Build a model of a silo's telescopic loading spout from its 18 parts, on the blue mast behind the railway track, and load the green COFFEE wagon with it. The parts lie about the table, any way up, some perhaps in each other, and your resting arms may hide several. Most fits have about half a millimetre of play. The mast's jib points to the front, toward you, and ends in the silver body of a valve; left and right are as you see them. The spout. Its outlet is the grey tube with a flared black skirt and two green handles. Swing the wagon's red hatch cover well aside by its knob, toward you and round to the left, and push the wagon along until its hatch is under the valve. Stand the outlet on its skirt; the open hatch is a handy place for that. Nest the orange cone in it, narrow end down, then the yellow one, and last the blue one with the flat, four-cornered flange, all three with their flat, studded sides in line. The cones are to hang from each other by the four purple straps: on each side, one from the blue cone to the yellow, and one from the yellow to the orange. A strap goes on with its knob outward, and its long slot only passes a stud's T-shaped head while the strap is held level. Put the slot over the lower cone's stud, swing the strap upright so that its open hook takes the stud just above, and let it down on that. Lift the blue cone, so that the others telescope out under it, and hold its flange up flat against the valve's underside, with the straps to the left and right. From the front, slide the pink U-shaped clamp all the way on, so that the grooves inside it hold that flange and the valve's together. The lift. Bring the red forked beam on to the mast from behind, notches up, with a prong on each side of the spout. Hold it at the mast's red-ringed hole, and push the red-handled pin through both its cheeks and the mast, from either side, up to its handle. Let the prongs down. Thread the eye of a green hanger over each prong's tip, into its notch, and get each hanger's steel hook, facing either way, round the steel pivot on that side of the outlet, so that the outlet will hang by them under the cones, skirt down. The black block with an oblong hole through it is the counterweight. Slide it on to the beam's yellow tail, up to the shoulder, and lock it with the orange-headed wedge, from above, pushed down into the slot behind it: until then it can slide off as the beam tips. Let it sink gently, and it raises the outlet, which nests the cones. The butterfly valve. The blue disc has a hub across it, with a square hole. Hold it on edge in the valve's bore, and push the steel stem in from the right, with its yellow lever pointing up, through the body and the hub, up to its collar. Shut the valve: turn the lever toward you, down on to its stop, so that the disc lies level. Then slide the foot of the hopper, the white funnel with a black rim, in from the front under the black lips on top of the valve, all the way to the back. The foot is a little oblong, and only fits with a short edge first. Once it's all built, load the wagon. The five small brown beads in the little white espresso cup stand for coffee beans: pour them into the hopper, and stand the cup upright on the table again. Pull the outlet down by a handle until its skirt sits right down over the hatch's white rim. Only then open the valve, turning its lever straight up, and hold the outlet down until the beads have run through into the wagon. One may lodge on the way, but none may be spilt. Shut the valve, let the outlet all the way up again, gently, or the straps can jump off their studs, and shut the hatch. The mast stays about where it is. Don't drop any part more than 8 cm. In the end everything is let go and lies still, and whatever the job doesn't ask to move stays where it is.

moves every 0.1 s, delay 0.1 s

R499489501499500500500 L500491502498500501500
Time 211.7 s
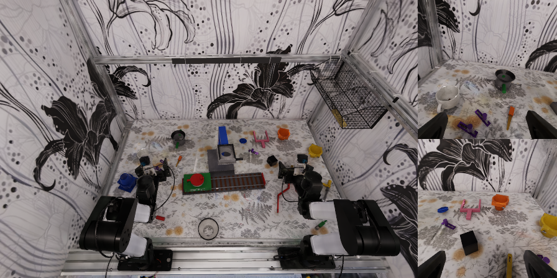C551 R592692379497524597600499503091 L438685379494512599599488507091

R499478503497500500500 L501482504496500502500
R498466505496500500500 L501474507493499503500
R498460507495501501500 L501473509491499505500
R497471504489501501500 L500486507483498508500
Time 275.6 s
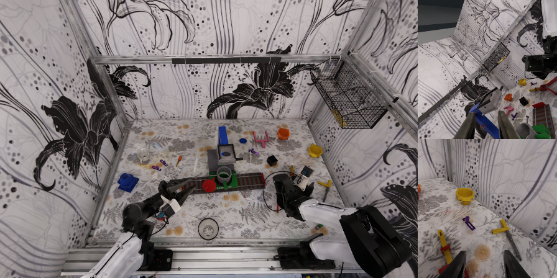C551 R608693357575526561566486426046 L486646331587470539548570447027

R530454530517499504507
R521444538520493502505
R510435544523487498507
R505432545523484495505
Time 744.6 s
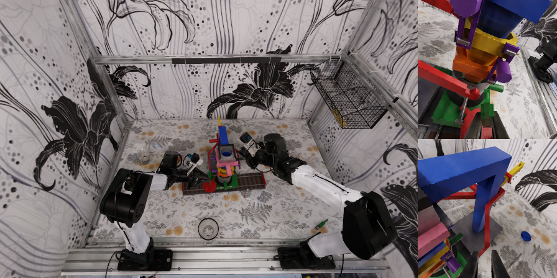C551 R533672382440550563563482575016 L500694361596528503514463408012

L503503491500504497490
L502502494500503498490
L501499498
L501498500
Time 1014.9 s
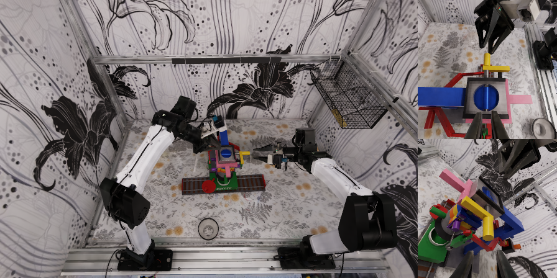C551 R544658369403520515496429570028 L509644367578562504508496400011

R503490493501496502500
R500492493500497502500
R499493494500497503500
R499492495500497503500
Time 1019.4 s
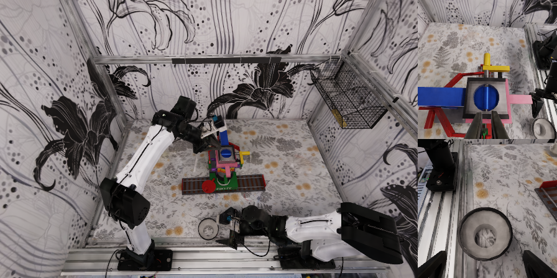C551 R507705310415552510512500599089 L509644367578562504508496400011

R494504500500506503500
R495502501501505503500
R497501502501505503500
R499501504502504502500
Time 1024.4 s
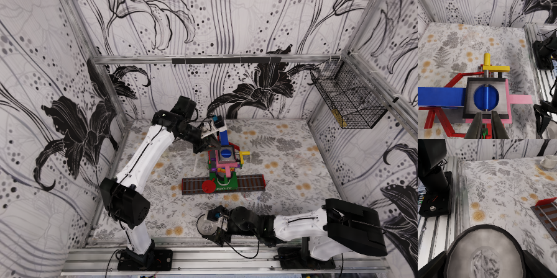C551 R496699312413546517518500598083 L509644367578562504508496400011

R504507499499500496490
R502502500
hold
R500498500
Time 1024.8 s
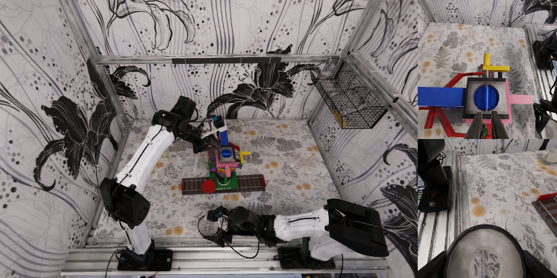C551 R497701312415550516519500598083 L509644367578562504508496400011

R499497500
R499497500
R499497500
R499496500
R499497500
R499497500
R499497500
R494490502497507499490 L487504505502497496512
R489484504494514496490 L474508510504495491512
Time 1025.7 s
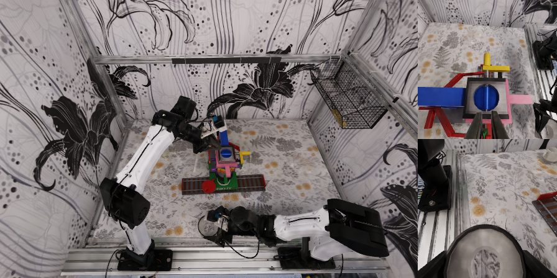C551 R497701312415551516519500598083 L509645367578562504508496400014

R487477505491520495490 L472512510507494486513
R492478507490524493490 L480506508512496482507
R502482509490527491490 L494499502516499481510
R509486510490528489490 L500495500518500480506
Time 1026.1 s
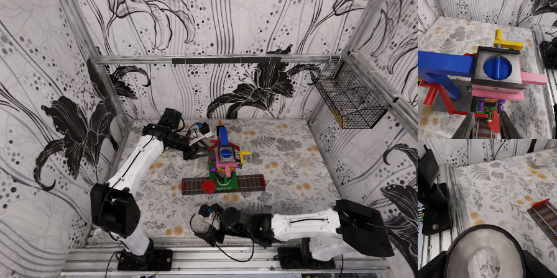C551 R490690312418551526533506594083 L499655368582556510516494401031

R514482511492530489490 L502493499519500480508
R517477512494530490490 L502492497519500480506
R522473514496531491490 L502489495518500481508
R526472516497531492490 L502487494518499482505
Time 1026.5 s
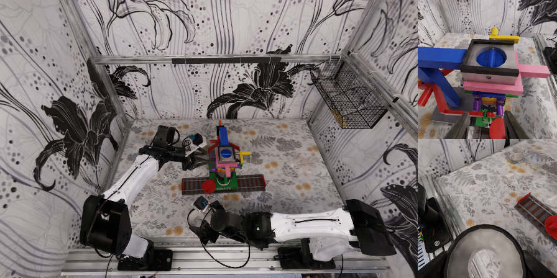C551 R489679313429558540555511583083 L498661365590541517517502402041

R525486514498524492490 L503482497515500486500
R526487515500523492490 L503482495515500487506
R528486516501524491490 L502483493514499487506
R523487514501520493490 L501488491511499490500
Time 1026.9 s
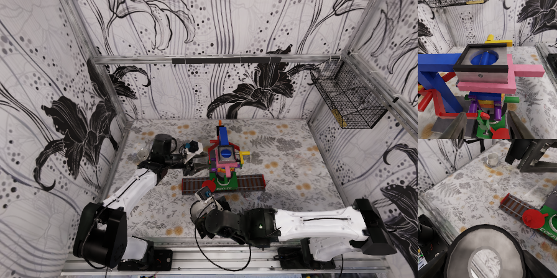C551 R493668316441560554573511568083 L498662363594528521519510402048

R523483517502521494490 L501488490511498489505
R527487520503523492490 L502487489512498488505
R523491517503520491490 L501490489510498490500
R525487521505521492490 L500489489509496489500
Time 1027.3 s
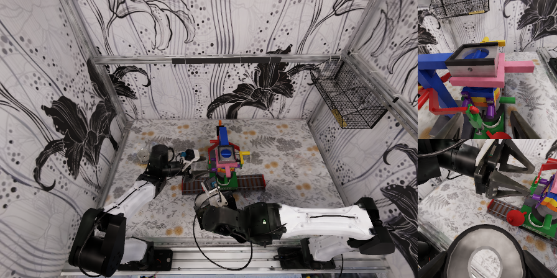C551 R497658319451560564584512553083 L497665359595519525523512403054

R529487525505523492490 L500486489509495488500
R526490523505520492490 L500488490508495490500
R528489527506521492490 L498487491507493489505
R531489532507523491490 L496486490507491487505
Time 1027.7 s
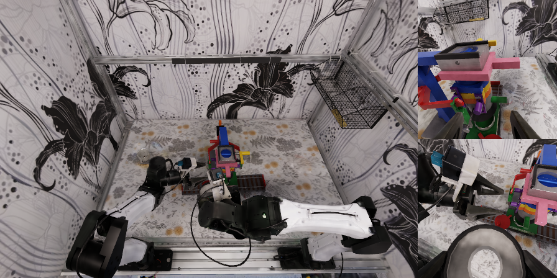C551 R501650324463558572592511539083 L497667354596511527526512404055

R527492530506520492490 L496488491506492488500
R528492533507520492490 L493487491504491486500
R529495534506520491490 L492483492504489485500
R527495534506519491490 L491487491503490486500
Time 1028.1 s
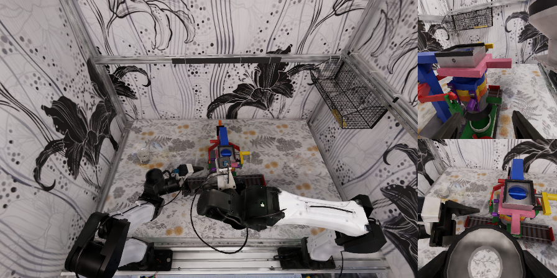C551 R507645332477556580597509522083 L495668350595502533532510406059

R523499532506517492490 L491485492502490487500
R521503527506513491490 L491482496503491487500
R517504524505511492490 L492483496503492488500
R514504521505509492490 L493484497503493490500
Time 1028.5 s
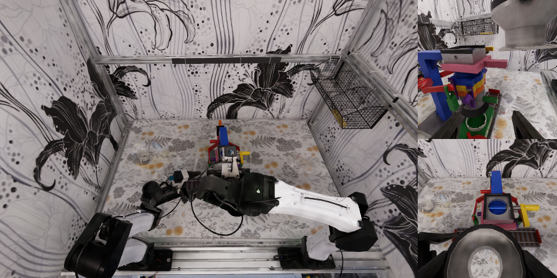C551 R513643340489553584599507508083 L493668346592494539539505408059

R511504518504508493490 L494487498502494491500
R509504516504507493490 L494489499501494492500
R508504515503506493490 L495490499501495493500
R508504515503506494490 L495491499501495494500
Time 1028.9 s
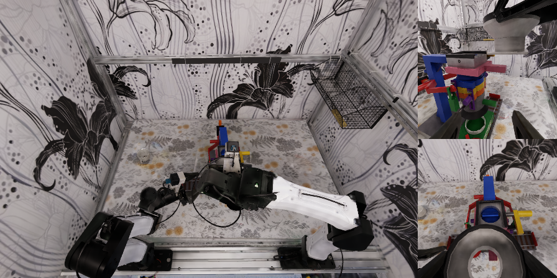C551 R515642345494552585600506503083 L492667344590489542542502409059

R508504515503506494490 L495492499501495494500
R508504514504505494490 L495493499501495494500
R505504511503504493490 L496493500501496495500
R504505509503504493490 L497493502501496496500
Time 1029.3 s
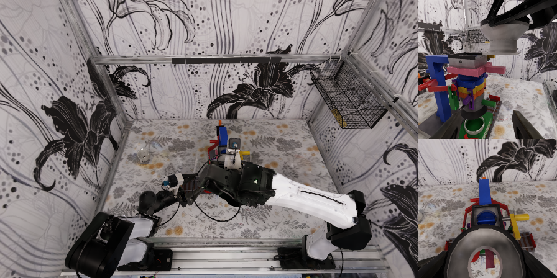C551 R516642347497551586600506500083 L491666343589486543544500410059

R504506507502503493490 L498493502502496497500
R505506507502503493490 L498494502502497497500
R505505506502503493490 L498494502502497497500
R505505506502503493490 L498495502501497498500
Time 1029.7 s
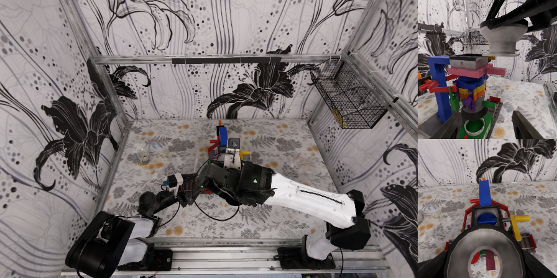C551 R516642348498551586600506499083 L491666343588485544545500411059

R504505505502502494490 L498497501
R504503503501502495490 L499498500
R503501501501501497490
R502501500
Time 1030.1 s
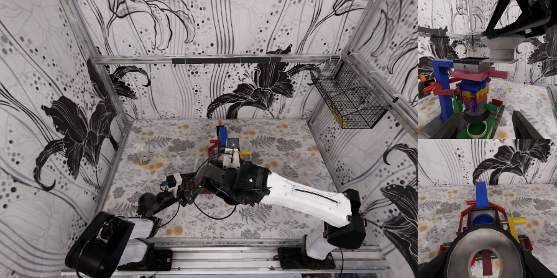C551 R517643349502549587600502497083 L490664344587482546547501412059

hold
hold
hold
hold
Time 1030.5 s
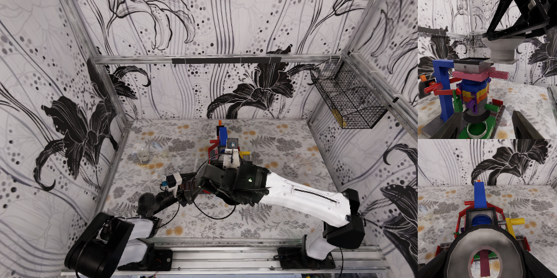C551 R517643349503549587600500497083 L490664344587482546547500412059

hold
hold
hold
hold
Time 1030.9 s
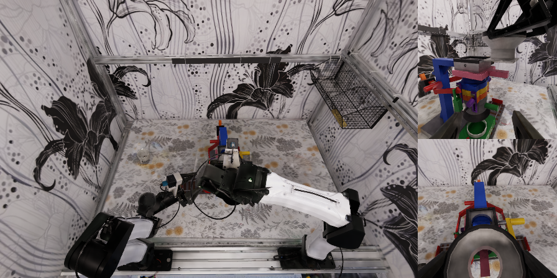C551 R517643349503549587600500497083 L490665344587483547547500412059

R500501501
R500501503
R500501504
R500501505
R500502504
R500502504
R500503504
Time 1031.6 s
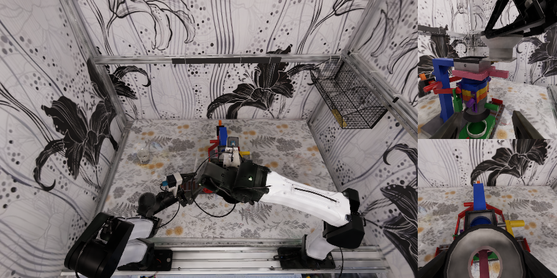C551 R517643350503548587600500496083 L490665344587483547547500412059

R500503504
R499504503
R499504503
R499505502
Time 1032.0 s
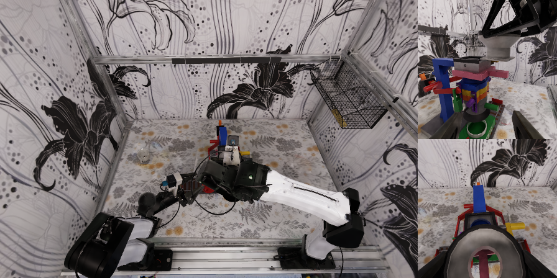C551 R517643352504548588600500496083 L490665344587483547547500412059

R499506501
R499507500
R499508499
R500508500
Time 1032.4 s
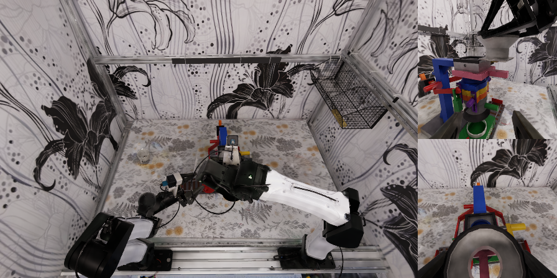C551 R517643352504548588600500496083 L490665344587483546547500412059

R500509499
R500509500
R499509500
R499509500
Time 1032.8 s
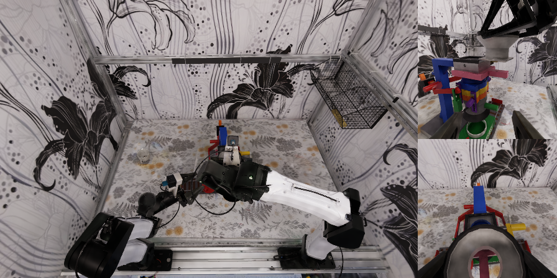C551 R517643352503547588600500496083 L490665344587483546547500412059

R498509500
R497509500
R496508500
R496508500
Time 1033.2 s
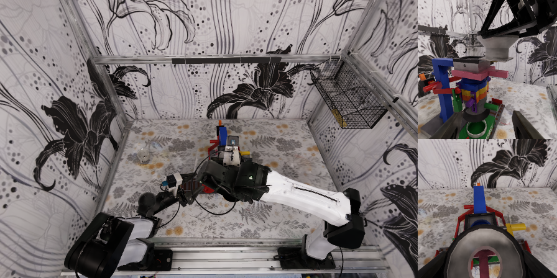C551 R517643352503547588600500496083 L490665344587483546547500412059

R495508500
R494508500
R493508500
R493508500
R494508500498497500490
R494508500498496500490
R494508500498496500490
R495507500498496501490
R495507501497495502490
R495507501497496503490
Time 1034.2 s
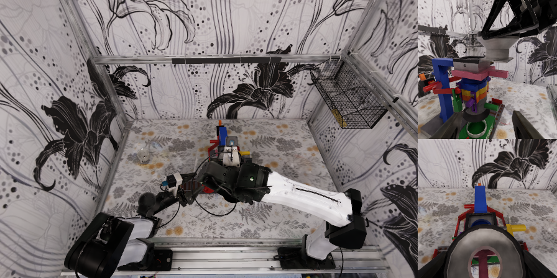C551 R517643352502546589600498499083 L490665344587483546547500412059

R494507502497496503490
R495507502497497503490
R495507503497497504490
R496506503497497504490
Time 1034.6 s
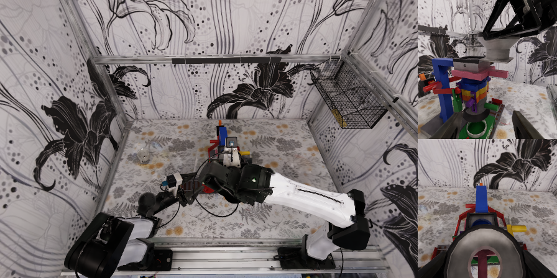C551 R517643352500546589600496502083 L490665344587483546547500412059

R496506504497498504490
R496506504496498504490
R495506504497498504490
R495506504497498504490
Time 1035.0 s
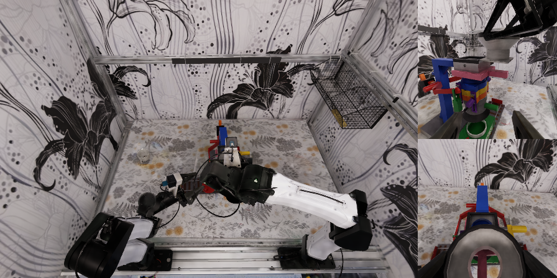C551 R517643352499546589600496503083 L490665344587483546547500412059

R495506505497498505490
R495506505497498505490
R496506506497498505490
R496506506497498505490
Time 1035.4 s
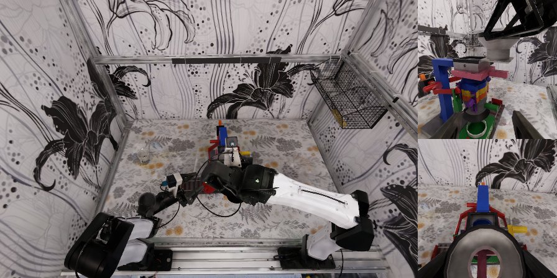C551 R518643352497547588600496505083 L490665344587483546547500412059

R496506506497498505490
R496506506498498504490
R495506507498499504490
R495506507498499504490
